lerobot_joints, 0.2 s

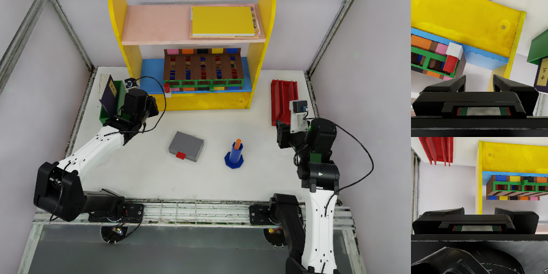R joints -4 36 56 -46 -13 -6, 232 -286 309, 89 15 -42, -17 99 0, 47. L joints -22 75 53 -11 -16 -31, 380 193 212, 85 -5 -52, -12 95 -29, 41. Camera -198 -24 969, 49 -1 -87, 1 -100 1
{"right_j1.pos": -4.1, "right_j2.pos": 36.2, "right_j3.pos": 55.8, "right_j4.pos": -45.6, "right_j5.pos": -12.8, "right_j6.pos": -6.5, "right_grip.pos": 51, "left_j1.pos": -22.1, "left_j2.pos": 74.9, "left_j3.pos": 52.6, "left_j4.pos": -11.2, "left_j5.pos": -15.7, "left_j6.pos": -30.7, "left_grip.pos": 44}

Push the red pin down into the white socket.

{"right_j1.pos": -4.1, "right_j2.pos": 36.2, "right_j3.pos": 55.8, "right_j4.pos": -45.6, "right_j5.pos": -12.8, "right_j6.pos": -6.5, "right_grip.pos": 52, "left_j1.pos": -16.8, "left_j2.pos": 65.0, "left_j3.pos": 44.5, "left_j4.pos": -4.4, "left_j5.pos": -8.5, "left_j6.pos": -40.8, "left_grip.pos": 46}
